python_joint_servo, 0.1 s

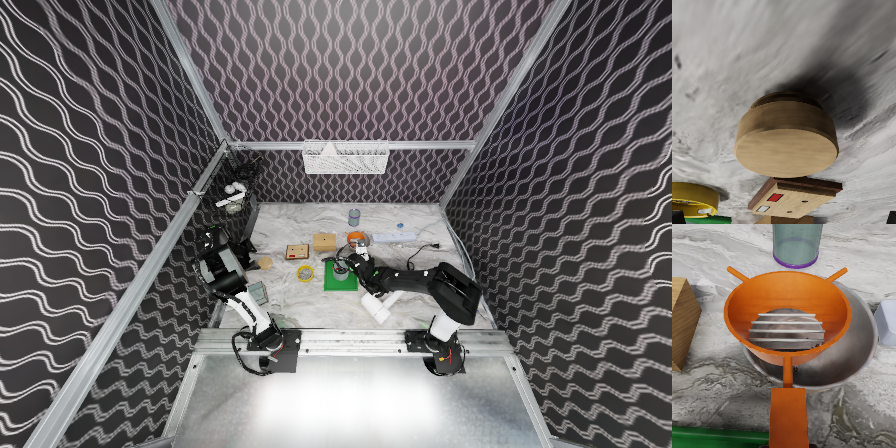R joints 55 99 49 5 41 32, 328 -36 95, 85 6 -52, 7 -100 1, 16. L joints 35 109 82 -68 25 -79, 313 434 85, 17 -38 -91, 91 42 0, 92. Camera -126 58 887, 63 1 -78, 1 -100 -1
right.servo_j([0.956, 1.721, 0.862, 0.081, 0.718, 0.567])
right.gripper.move(0.016)
left.servo_j([0.616, 1.905, 1.433, -1.183, 0.435, -1.378])
left.gripper.move(0.092)

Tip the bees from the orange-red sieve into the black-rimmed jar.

right.servo_j([0.960, 1.795, 0.782, 0.372, 0.851, 0.513])
right.gripper.move(0.009)
left.gripper.move(0.093)
